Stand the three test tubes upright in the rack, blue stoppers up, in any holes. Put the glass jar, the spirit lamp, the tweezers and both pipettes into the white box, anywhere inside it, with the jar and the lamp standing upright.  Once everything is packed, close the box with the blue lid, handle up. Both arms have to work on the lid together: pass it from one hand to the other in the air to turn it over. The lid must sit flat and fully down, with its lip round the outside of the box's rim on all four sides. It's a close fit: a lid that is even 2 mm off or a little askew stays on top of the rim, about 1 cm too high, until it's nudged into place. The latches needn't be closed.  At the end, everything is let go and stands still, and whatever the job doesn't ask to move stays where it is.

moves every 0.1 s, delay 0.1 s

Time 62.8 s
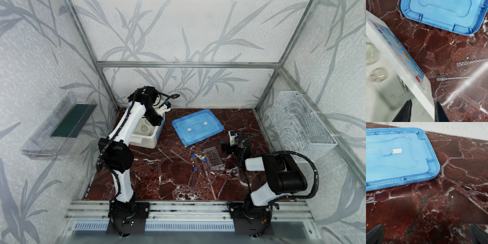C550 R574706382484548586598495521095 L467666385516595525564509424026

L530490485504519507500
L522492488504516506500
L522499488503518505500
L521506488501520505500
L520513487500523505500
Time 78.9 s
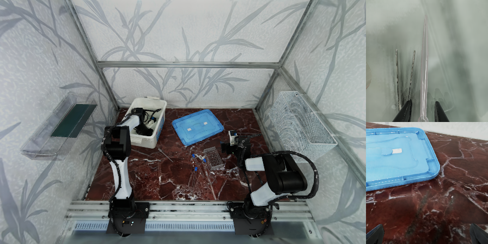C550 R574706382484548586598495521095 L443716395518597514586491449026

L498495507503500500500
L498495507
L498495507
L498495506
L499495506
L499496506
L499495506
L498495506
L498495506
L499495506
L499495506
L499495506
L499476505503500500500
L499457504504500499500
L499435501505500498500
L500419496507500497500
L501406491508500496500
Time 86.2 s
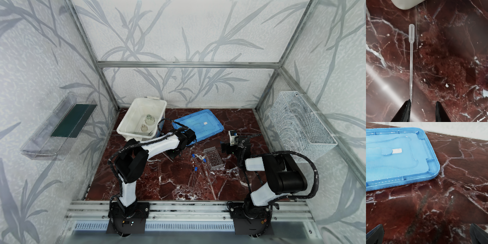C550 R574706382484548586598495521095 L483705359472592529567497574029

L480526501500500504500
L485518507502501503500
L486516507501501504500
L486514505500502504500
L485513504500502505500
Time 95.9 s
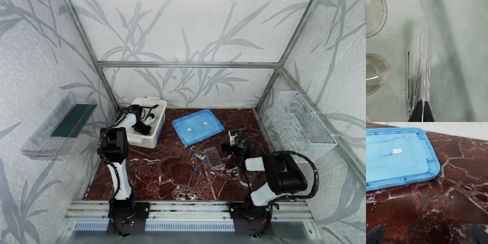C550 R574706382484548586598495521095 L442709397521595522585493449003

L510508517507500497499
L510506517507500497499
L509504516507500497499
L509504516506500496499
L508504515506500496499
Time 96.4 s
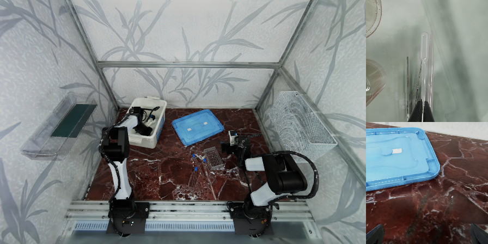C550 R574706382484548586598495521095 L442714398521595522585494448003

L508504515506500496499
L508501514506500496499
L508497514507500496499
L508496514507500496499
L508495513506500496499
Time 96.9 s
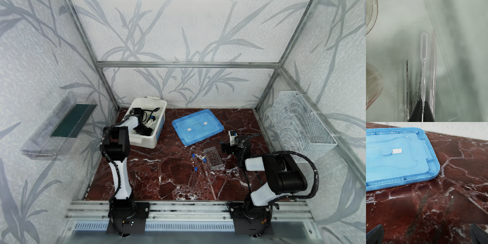C550 R574706382484548586598495521095 L442716399521595523585494448003

L508495512505500496499
L508495511505500496499
L508495511505500496499
L508495511505500496499
L508495511505500496499
L508495511505500496499
L508495511505500496499
L508496509504501497499
L507497506503501497499
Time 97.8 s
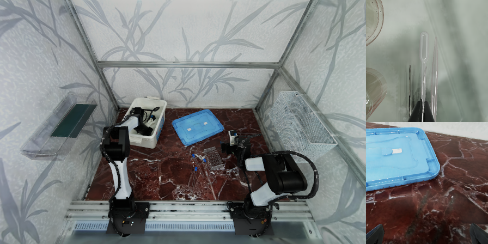C550 R574706382484548586598495521095 L443716401522594526586494449003

L505497504502501498499
L504498503
L504498503
L504498503
L504498502
L504498502
L504498502
L504498502
L504498502
L504498502
L503498502
L503498502
L503498502
L503498502
L503498502
L503498502
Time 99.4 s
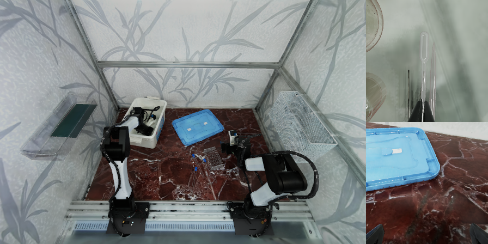C550 R574706382484548586598495521095 L444715402523594527585494448003

L502499502
hold
hold
hold
hold
L499499501500500500525
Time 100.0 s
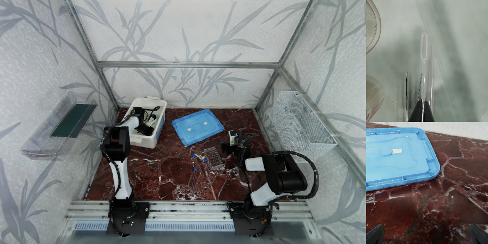C550 R574706382484548586598495521095 L444715402524593527585494448003

L499499500500500500525
L499499500500500500517
hold
hold
hold
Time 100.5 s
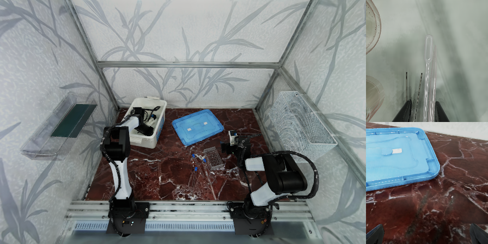C550 R574706382484548586598495521095 L444715402524593527585494448026

R500500500500500500460 L498484499
R500500500500500500460 L498469498
R500500500500500500460 L497463498
R491496497497499499479 L496452497502500499500
R482493494493498499490 L495445493
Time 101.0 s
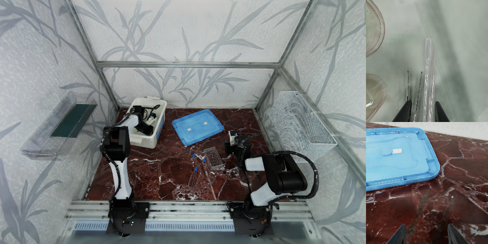C550 R574706382484548586598495521041 L445712402524594526585493448026

R475489492491497499500 L494437490503500499500
R480488495492498499500 L494443492504500499500
R482493492489500498500 L492445490503500500500
R481498488486500497500 L492447487502501500500
R475495486485499497500 L492443486
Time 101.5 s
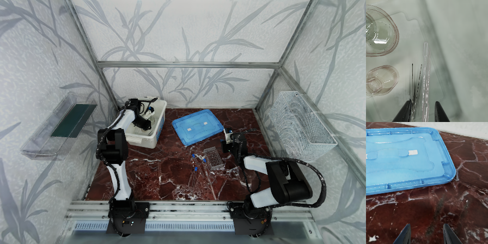C550 R565701380480555581596496527036 L444696401525593528585493448026

R481495488488500497500 L492448487
R483498485486501496500 L493447483503501499500
R482501482483501495500 L493448477504500499500
R481500482482501495500 L493450475504500499500
R480499481481501494500 L494447471506500499500
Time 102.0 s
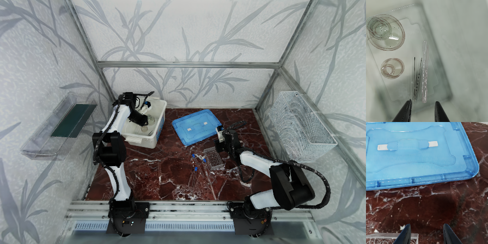C550 R554698377478567571595497532036 L441682398526592529586492449026

R482504478478502493500 L494448468507499499500
R486510478479502492500 L495456469506499499500
R488514476478502491500 L497466462506498499500
R490516473477502490500 L498477456505498498500
R490513476479502491500 L498483458505497498500
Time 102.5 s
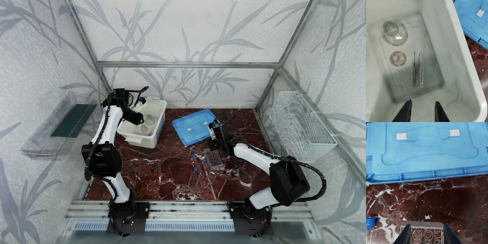C550 R543696372480580557594499535036 L440667388527589537586495450026

R491511476479502491500 L497481461508496498500
R492511475479502490500 L498481463511495498500
R491511475479502490500 L499485459511495498500
R491511473479502490500 L499484459512495498500
R492511472478502490500 L499483461512494498500
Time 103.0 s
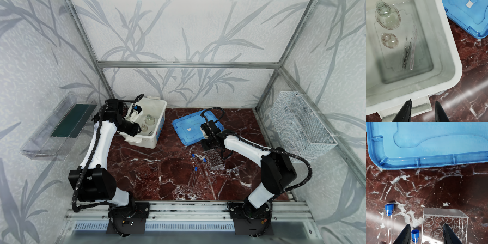C550 R535697368485591539593500536036 L440663369527586543588495453026

R492510471478501490500 L498485461512494498500
R497509475482501492500 L499489474509496499500
R497508473481501492500 L498490473509496498500
R496508472480501491500 L499491470508496498500
R490507472479500491500 L499493462509495498500
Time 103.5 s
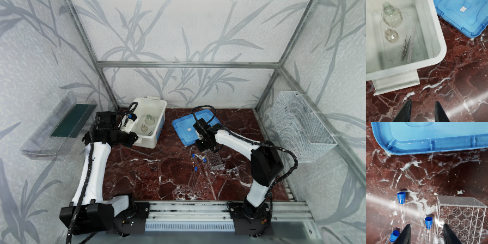C550 R530698363492597522594500535036 L440659355526580554591499458026

R495507474482500492500 L500491471508496498500
R499508472482500492500 L501493472506496498500
R501507473483500492500 L500498475503497498500
R498506475483500492500 L500501474502497498500
R498506476484500492500 L500501475502497498500
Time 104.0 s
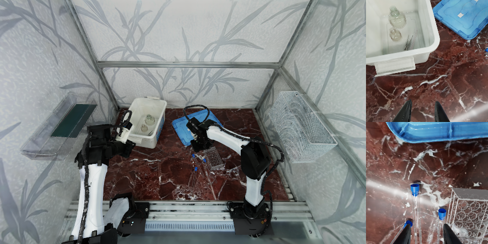C550 R524699359496600508593501536036 L439656344525574563593501463026

R501506477486500493500 L501499478503498499500
R505505479488500493500 L501501484
R507507480489500494500 L501505489
R506508483490500494500 L500510493
R506510484491500494500 L500511493
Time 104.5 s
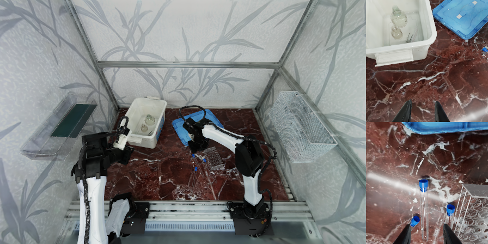C550 R521700357498600500593502536036 L440655337524571566594501465026

R505511484492500494500 L500509494501499500500
R505511484492500495500 L500508495
R505510485492500495500 L499507496
R507509486492500495500 L499503498
R507508487493500495500 L498500500503500501500
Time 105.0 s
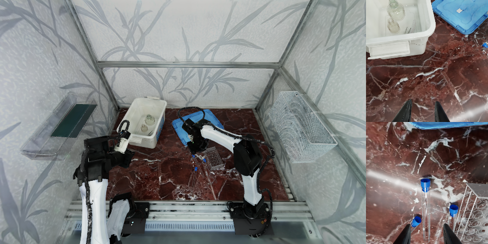C550 R521702356499600498593502536036 L440660335524572565594499466026

R507506487494499495500 L499498501504500501500
R507506487494499495500 L499498501503500501500
R507505487494499495500 L499498501503500501500
R507505487494500496500 L499498501503500501500
R507506487494500496500 L499498501503500501500
R507506487494499495500 L499498501503500501500
R507506486493499495500 L499498501503500501500
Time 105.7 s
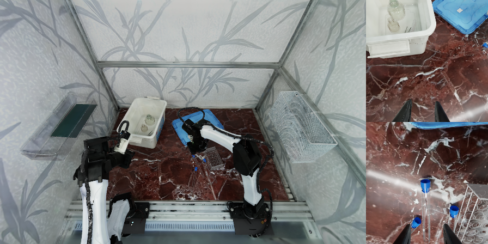C550 R521702357499600498593502536036 L440660335524572565594499466026

R508505486493500495500 L499498501503500501500
R507505486493500495500 L499498502503500501500
R508505486493499495500 L499498502
R508506486493499495500 L499498502
R508505486493499495500 L499498501
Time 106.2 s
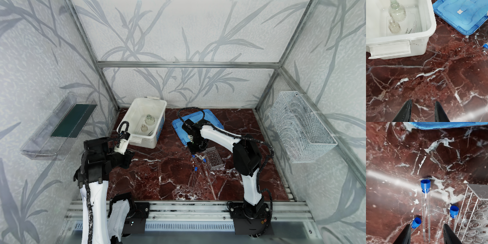C550 R521702357499600498593502535036 L440660335524571566594500466026

R508506486493500495500 L499499501
R507518483491499494500
R507528480488499493500
R507532479487498493500
R508533478487498493500
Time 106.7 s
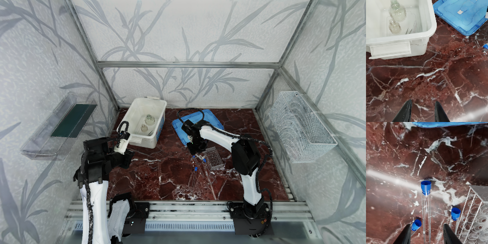C550 R520706356500600496593502536036 L439660335524571566594500466026

R508528480488499494500
R508523482489499494500
R508521482490499494500
R509518482490499494500
R510516482490498494500
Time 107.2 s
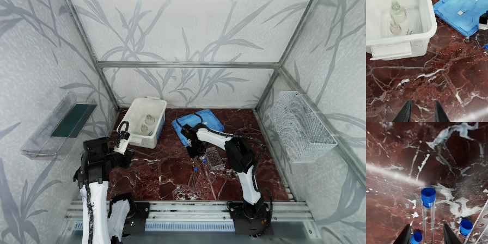C550 R520714354502599489594502535036 L439659335524571567594501466026

R510516483490498494500
R510516482490498494500
R511516483490498494500
R511512483491498494500
R511510483491499494500
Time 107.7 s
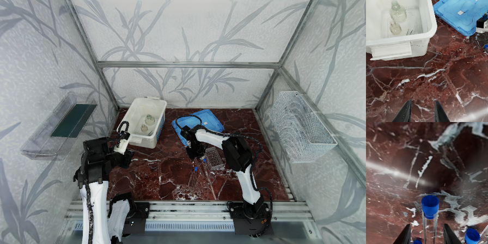C550 R520717354503599487593502535036 L439659335524571567594501466026

R511508484492499494500
R511507484492499495500
R511506484492499495500
R511506484492499495500
R512506483492499494500
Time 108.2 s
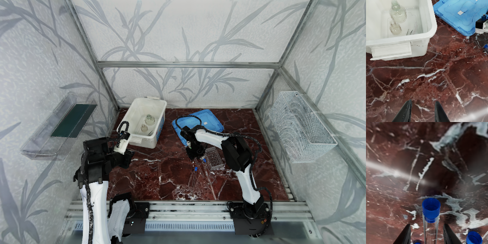C550 R520718354503599486593502535036 L439659335524571567594501466026

R512506484492499494500
R512506484492499494500
R512506484492499494500
R512506484492499494500
R512506483492499494500
R511505484492499495500
R510503487494499496500
R508501489495499496500
R508501490495499496500
R507501490496499497500
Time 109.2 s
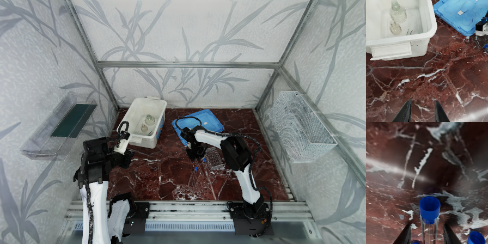C550 R521719352505598483594501535036 L439659335524571567594501466026

R507501491496499497500
R506501491496499497500
R506500492496499497500
R506500492496499497500
R506500492496499497500
R506500492496499497500
R506500492496499497500
R505500493497499498500
R503500495
